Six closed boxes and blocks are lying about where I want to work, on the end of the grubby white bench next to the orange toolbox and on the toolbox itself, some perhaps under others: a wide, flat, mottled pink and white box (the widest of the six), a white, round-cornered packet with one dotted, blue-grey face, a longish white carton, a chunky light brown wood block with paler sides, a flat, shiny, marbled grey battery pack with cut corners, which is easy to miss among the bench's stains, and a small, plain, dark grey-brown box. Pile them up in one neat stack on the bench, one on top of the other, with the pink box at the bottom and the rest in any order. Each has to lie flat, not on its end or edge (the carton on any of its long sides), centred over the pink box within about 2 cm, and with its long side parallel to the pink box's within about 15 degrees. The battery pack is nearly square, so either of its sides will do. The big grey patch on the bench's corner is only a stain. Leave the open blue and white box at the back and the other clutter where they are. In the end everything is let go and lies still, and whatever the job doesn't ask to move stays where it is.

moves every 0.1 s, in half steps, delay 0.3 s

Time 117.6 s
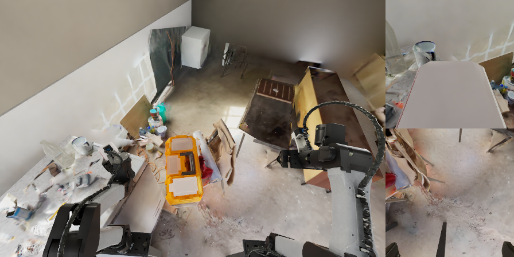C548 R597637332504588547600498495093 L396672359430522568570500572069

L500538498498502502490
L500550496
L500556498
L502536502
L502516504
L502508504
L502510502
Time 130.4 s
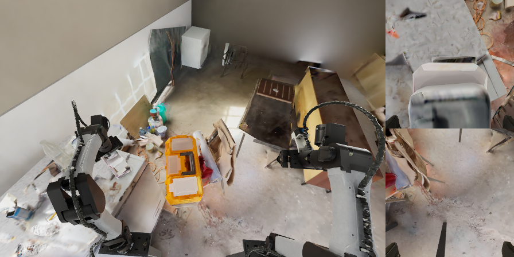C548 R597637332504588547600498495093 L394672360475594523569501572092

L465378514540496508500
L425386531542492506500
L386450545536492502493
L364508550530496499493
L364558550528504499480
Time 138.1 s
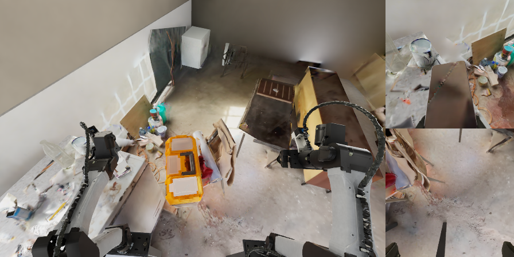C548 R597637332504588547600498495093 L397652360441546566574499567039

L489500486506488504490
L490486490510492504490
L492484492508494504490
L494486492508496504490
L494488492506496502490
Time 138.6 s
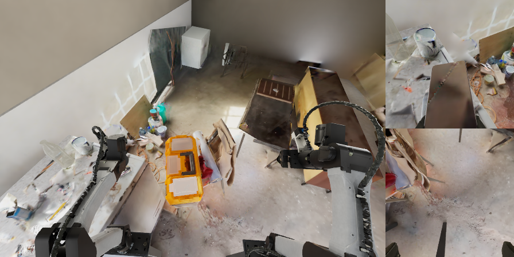C548 R597637332504588547600498495093 L398659358436547560569502572039

L496490492506496502490
L498488494
L498490494
L500494498
hold
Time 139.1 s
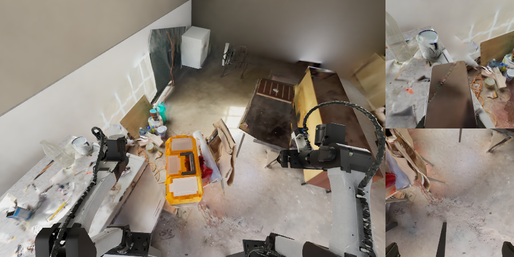C548 R597637332504588547600498495093 L397658358434545560568501574039

hold
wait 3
L504522496498508500490
L506542494498514500490
L506550492498514500490
L508538502502514502490
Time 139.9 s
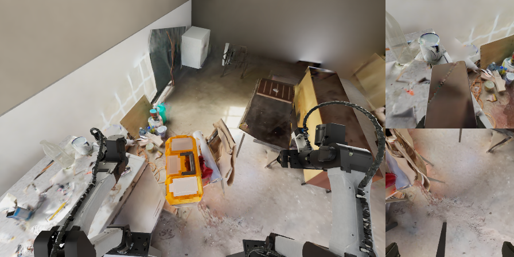C548 R597637332504588547600498495093 L397657357433543561567500574039

L504516510506510502490
L502506510506508500490
L502506508500506500490
L502506506498506500490
L500506504496506500490
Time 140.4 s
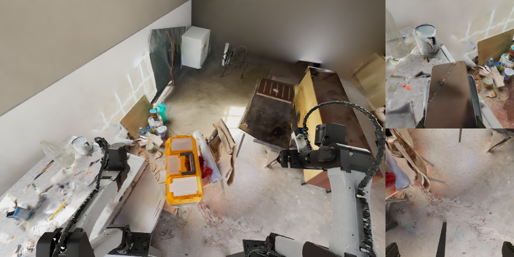C548 R597637332504588547600498495093 L398665355436542564571500571039

L500506504496506500490
L500506504496506500532
L500506504496504500532
L502506502496504500528
L502506502
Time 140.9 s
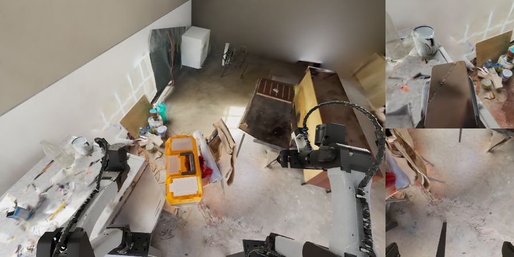C548 R597637332504588547600498495093 L398665356437542565571499570040

L500506500
L500506500
L506496494504502500521
L511484487508504500521
L531456469520510499515
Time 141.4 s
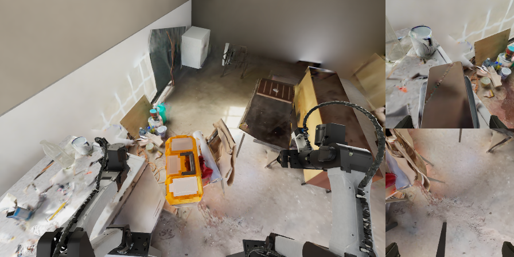C548 R597637332504588547600498495093 L399665356438543566573500569069

L546424456532514501500
L554410450530514497500
L550412450520508495500
L534436456506500494500
L526444463498494492500
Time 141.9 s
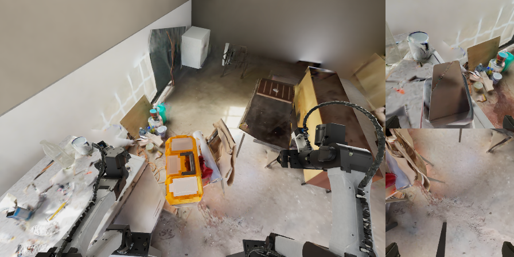C548 R597637332504588547600498495093 L403659351442535573576493564092

L513460467496492494500
L507470470496492496500
L497486476498492498500
L495488482500492498500
L495486486502492498500
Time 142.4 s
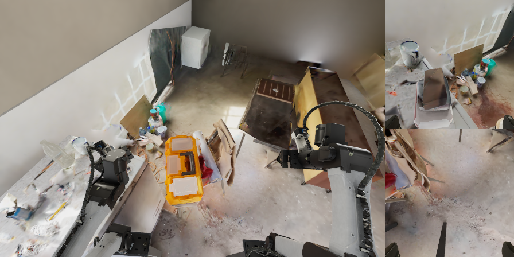C548 R597637332504588547600498495093 L411646346447533578579487559092

L496482490504494498500
L498480492504494498500
L496478494506496498500
L498480494504496500500
L498490496
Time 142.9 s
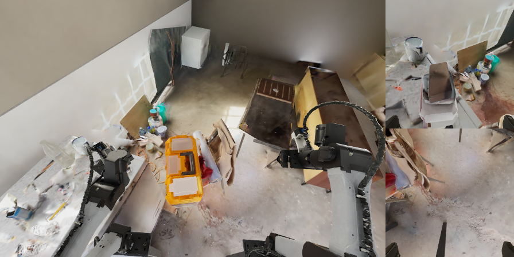C548 R597637332504588547600498495093 L411647344446535576578488561092

L500496498
hold
hold
hold
hold
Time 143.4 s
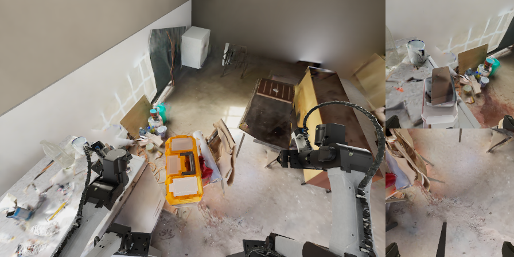C548 R597637332504588547600498495093 L411645343444534576577487563092

hold
hold
hold
hold
hold
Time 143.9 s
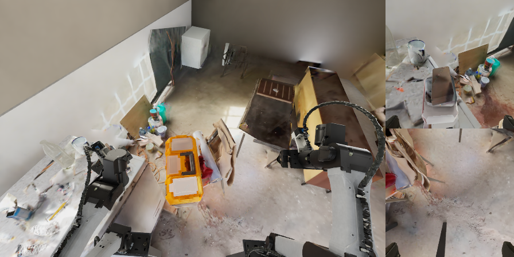C548 R597637332504588547600498495093 L411645343444534576577487563092

hold
hold
hold
hold
hold
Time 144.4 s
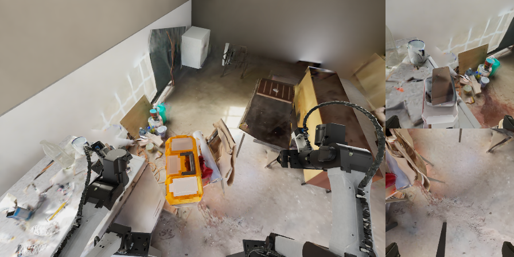C548 R597637332504588547600498495093 L411645343444534576577487563092

done
